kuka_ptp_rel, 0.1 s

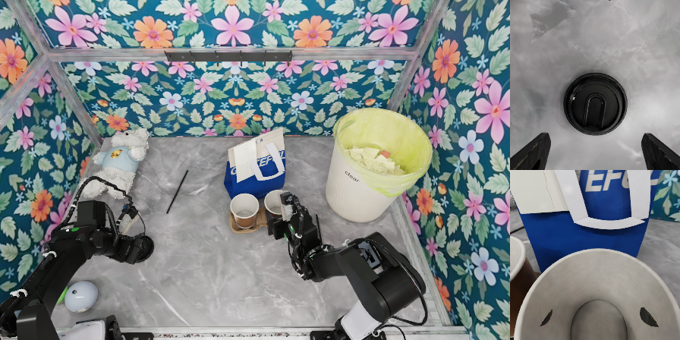R joints 28 91 22 51 7 3, 365 -141 89, 89 33 -33, 34 -94 0, 76. L joints 8 69 40 -40 11 26, 255 312 69, 37 -13 -92, -34 -94 0, 86. Camera -113 -57 895, 62 -1 -78, -1 -100 0

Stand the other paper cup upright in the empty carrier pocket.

R: PTP_REL {A1 -0.02, A2 0.08, A3 -0.03, A4 0.13, A5 0.03, A6 0.06}
R: GRIP(75.5)
L: GRIP(84.6)
